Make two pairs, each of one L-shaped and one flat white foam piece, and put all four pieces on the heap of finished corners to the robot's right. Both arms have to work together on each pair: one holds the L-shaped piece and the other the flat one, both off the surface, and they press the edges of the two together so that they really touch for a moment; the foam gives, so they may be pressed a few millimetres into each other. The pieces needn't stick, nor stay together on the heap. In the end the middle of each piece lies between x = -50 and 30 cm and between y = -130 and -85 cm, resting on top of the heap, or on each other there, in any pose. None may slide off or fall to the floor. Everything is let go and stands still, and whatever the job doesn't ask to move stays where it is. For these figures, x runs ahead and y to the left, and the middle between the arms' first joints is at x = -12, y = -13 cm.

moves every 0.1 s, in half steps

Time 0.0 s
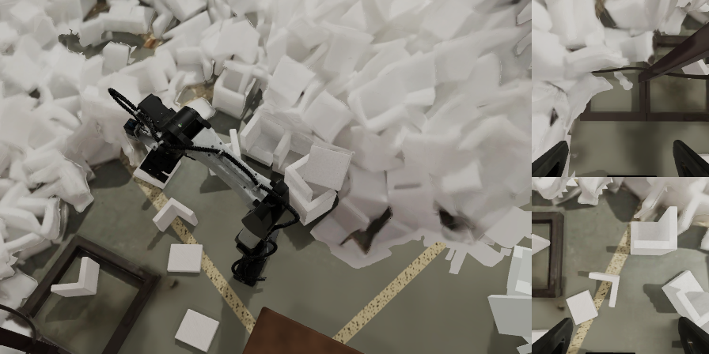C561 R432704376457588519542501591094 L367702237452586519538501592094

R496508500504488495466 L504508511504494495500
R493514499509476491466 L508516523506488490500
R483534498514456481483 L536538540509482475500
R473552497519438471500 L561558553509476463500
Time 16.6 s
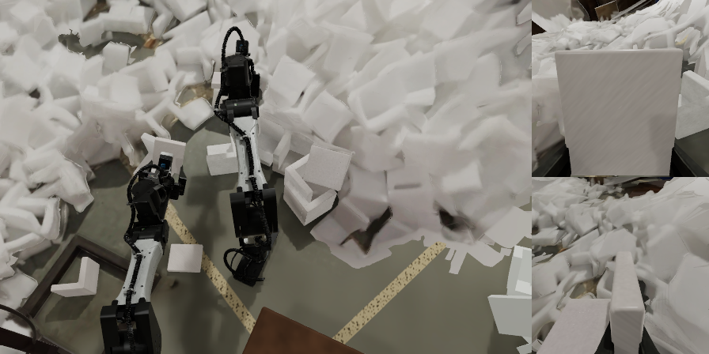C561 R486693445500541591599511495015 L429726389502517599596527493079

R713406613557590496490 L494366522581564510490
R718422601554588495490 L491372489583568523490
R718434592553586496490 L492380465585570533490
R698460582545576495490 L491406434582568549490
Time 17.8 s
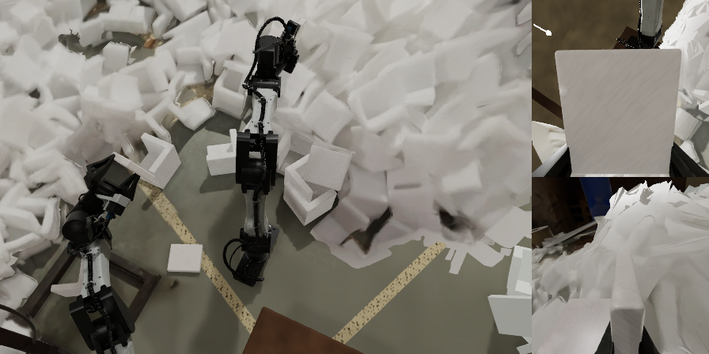C561 R521696477542515589587522455015 L413703370568462563553584493079

R572532502507532492490 L497534490491508509490
R570532498505532493490 L496534497489506504490
R570532494502530492490 L494534501487504501490
R570532494502530492490 L490532503487504501490
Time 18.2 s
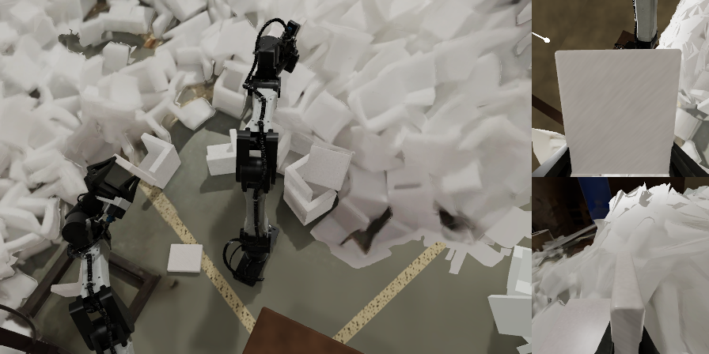C561 R522696478543514589586523455015 L414704368570463561550586494079

R569530492502530492490 L490532503486504499490
R569530492502530492490 L491530505486502499490
R569530492501530493490 L491522505487502498490
R564526492501528493490 L496516505489502497490
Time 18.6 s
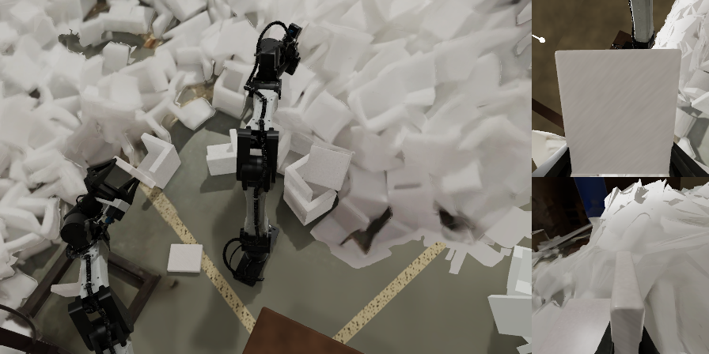C561 R524699478546514588585522452015 L413706368572466561549587492079

R553508489502524492490 L498514505491500496490
R541500487501520493490 L498512505493500495490
R528502489499514494490 L498510505494500497490
R515502494498508496490
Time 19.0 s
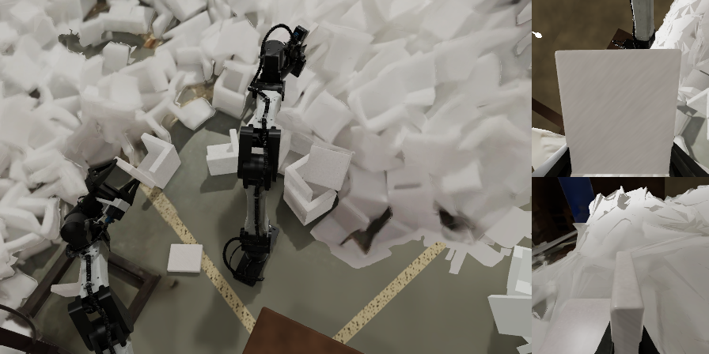C561 R530700477553512584581521445015 L413708369571467562550586489079

hold
R496498500
R494496501 L502496499
R494496501 L502496499
